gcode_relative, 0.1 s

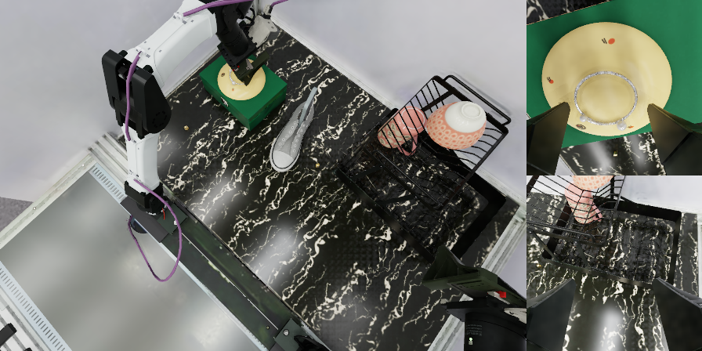R 335 -285 346, 92 19 -34, 20 -98 -2, 84. L 462 369 130, 33 -10 -94, -30 -95 -1, 83. Camera 149 -5 763, 18 16 -97, 67 -74 0

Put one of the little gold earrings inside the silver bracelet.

T2 G91 G1 X-0.2 Y-0.2 Z2.8 A0.1 B-0.4 C-0.1 S83.3
